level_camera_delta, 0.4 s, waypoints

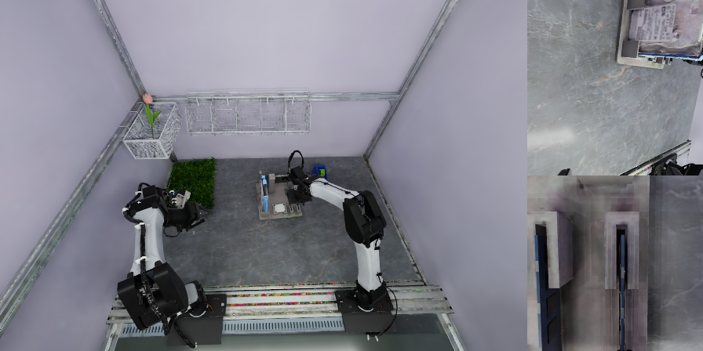R 166 856 549, -4 94 33, 99 0 11, 3. L -219 686 364, 64 67 38, 65 -74 21, 51. Camera 889, 0 77 63, 100 0 0

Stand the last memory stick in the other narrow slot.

R500501500500500500514 L500500500500500500501
